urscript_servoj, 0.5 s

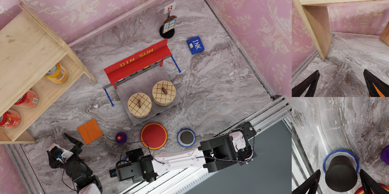R joints 74 121 88 -43 1 0, 129 133 38, 8 24 -97, 96 -28 1, 82. L joints 1 94 14 63 -16 -4, 364 357 96, 92 29 -27, 30 -95 -2, 94. Camera 186 39 1144, 15 -9 -98, -51 -86 0
servoj([1.2956, 2.1170, 1.5421, -0.7428, 0.0094, -0.0086]) # right
rq_move(32) # right
servoj([0.0128, 1.6462, 0.2501, 1.1054, -0.2842, -0.0618]) # left
rq_move(0) # left

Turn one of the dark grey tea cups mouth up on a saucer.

servoj([1.2838, 2.0742, 1.5639, -0.7815, -0.0030, 0.0030]) # right
rq_move(142) # right
servoj([0.0228, 1.3096, 0.1859, 0.8776, -0.0016, 0.0116]) # left
rq_move(13) # left
